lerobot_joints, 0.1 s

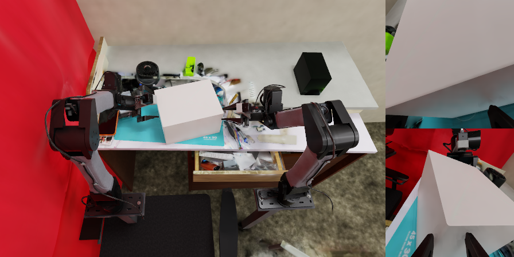R joints 7 97 36 26 -75 -58, 299 -106 123, 10 99 -14, 92 -4 39, 37. L joints -1 102 59 -18 57 86, 370 169 95, 24 -84 -49, -91 -2 -42, 92. Camera -191 45 861, 50 -3 -86, -4 -100 1
{"right_j1.pos": 6.5, "right_j2.pos": 96.8, "right_j3.pos": 36.4, "right_j4.pos": 25.6, "right_j5.pos": -74.8, "right_j6.pos": -58.1, "right_grip.pos": 41, "left_j1.pos": -1.0, "left_j2.pos": 101.7, "left_j3.pos": 58.6, "left_j4.pos": -18.0, "left_j5.pos": 57.0, "left_j6.pos": 86.0, "left_grip.pos": 100}

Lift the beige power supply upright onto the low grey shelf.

{"right_j1.pos": 9.9, "right_j2.pos": 98.9, "right_j3.pos": 40.0, "right_j4.pos": 26.7, "right_j5.pos": -76.3, "right_j6.pos": -56.6, "right_grip.pos": 40, "left_j1.pos": -0.1, "left_j2.pos": 100.0, "left_j3.pos": 52.8, "left_j4.pos": -17.5, "left_j5.pos": 65.6, "left_j6.pos": 85.9, "left_grip.pos": 99}
